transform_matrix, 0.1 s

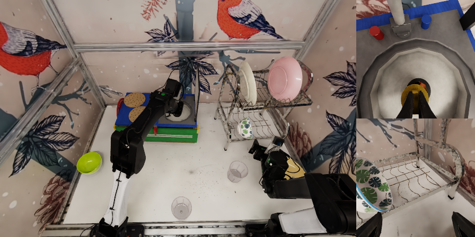R 350 -365 111, 91 -33 -24, -36 -93 -7, 90. L 540 74 171, 55 -18 -82, -31 -95 0, 8. Camera -48 61 797, 64 0 -77, -1 -100 -1
right matrix: 0.202 -0.357 0.912 0.350 -0.148 -0.932 -0.332 -0.365 0.968 -0.068 -0.241 0.111; gripper: 0.090
left matrix: 0.777 -0.306 0.549 0.540 -0.250 -0.952 -0.177 0.074 0.577 0.001 -0.817 0.171; gripper: 0.008

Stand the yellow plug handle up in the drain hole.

right matrix: 0.201 -0.357 0.912 0.350 -0.148 -0.931 -0.332 -0.365 0.968 -0.069 -0.240 0.111
left matrix: 0.766 -0.303 0.566 0.544 -0.249 -0.953 -0.173 0.072 0.592 -0.008 -0.806 0.172; gripper: 0.000
